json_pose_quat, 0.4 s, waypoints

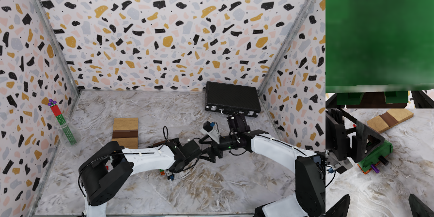R 281 -103 124, 14 81 -57, 91 -33 -25, 87. L 307 69 104, 73 29 -62, -35 94 1, 96. Camera -136 88 848, 66 -4 -75, -2 -100 3
{"right": {"position": [0.281, -0.103, 0.124], "rotation": [0.349, -0.756, -0.462, -0.304], "gripper": 0.087}, "left": {"position": [0.307, 0.069, 0.104], "rotation": [0.429, -0.158, 0.885, 0.085], "gripper": 0.096}}

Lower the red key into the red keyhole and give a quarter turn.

{"right": {"position": [0.281, -0.103, 0.123], "rotation": [0.350, -0.756, -0.462, -0.304]}, "left": {"position": [0.256, 0.045, 0.156], "rotation": [0.434, -0.153, 0.884, 0.080], "gripper": 0.098}}
